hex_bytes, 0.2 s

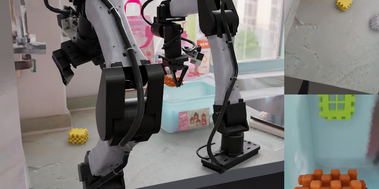R 108 413 1444, 6 100 1, 43 -2 -90, 54. L -130 254 954, -20 79 58, 80 -20 56, 92. Camera 558, 0 30 95, 100 0 0

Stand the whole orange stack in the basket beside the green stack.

7F881C86E7F38007FD84A800800800800800800000
